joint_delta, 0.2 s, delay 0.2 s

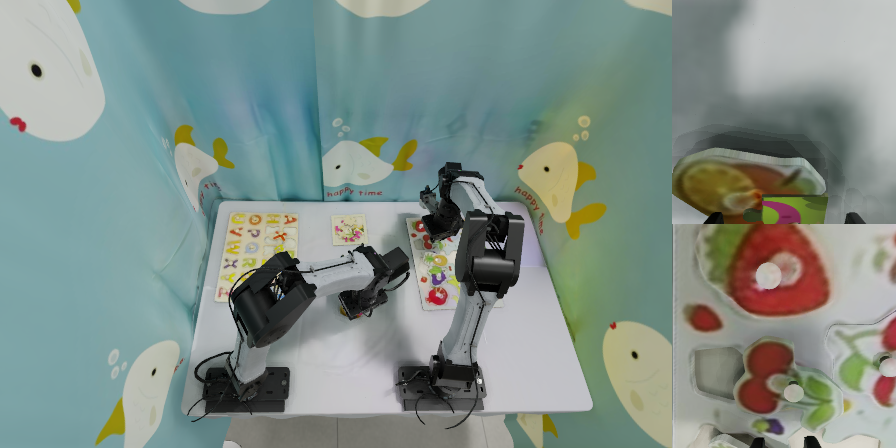R joints -6 118 88 -63 0 -23, 374 -268 49, -4 0 -100, 29 -96 -2, 19. L joints -57 109 71 -54 1 -83, 179 -45 28, -3 3 -100, 44 -89 -4, 59. Camera -115 18 930, 52 0 -85, -1 -100 0

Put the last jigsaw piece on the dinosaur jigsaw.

R500481510485498500499 L501500485513494500501
